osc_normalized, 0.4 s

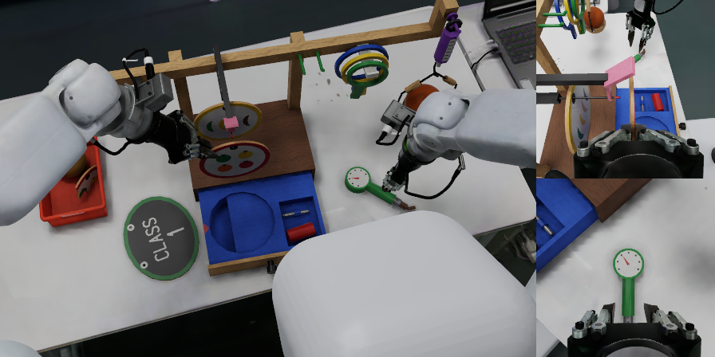R 476 -321 76, 12 11 -99, 66 -75 0, 40. L 529 22 271, -4 -57 -82, -100 7 0, 5. Camera -31 79 1314, 42 -12 -90, -27 -96 0

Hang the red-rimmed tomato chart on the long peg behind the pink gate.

[0.000, 0.000, 0.000, 0.000, 0.000, 0.000, 0.08, 0.072, -0.009, 0.004, 0.000, 0.000, 0.000, 1.00]
